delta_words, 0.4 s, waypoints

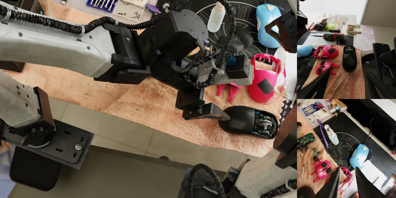R 264 602 398, -35 77 54, 84 1 53, 35. L 145 605 240, 81 57 -16, -19 -1 -98, 79. Camera 720, 0 93 36, 100 0 0

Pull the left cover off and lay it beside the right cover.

R right 1 tipnear 1 cw 1 close 1 L right 1 up 2 tipaway 0 open 1
